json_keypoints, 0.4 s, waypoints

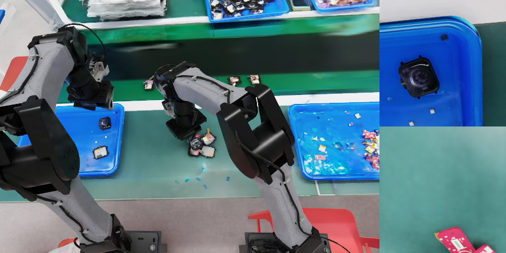R 306 41 24, -17 -3 -98, 61 -79 -8, 9. L 368 294 116, 6 1 -100, -5 -100 -1, 50. Camera -3 0 702, 46 5 -89, 2 -100 -5
{"right": {"points": [326.5, 44.3, 142.3, 296.9, 52.3, 25.4, 314.6, 29.2, 23.0]}, "left": {"points": [361.0, 293.1, 235.4, 366.7, 258.8, 115.2, 370.3, 329.2, 116.0]}}

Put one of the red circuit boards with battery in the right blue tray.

{"right": {"points": [320.5, 39.1, 174.7, 297.7, 45.3, 56.5, 311.2, 26.7, 55.2]}, "left": {"points": [361.4, 293.0, 234.0, 366.6, 258.5, 113.9, 370.3, 329.2, 114.6]}}
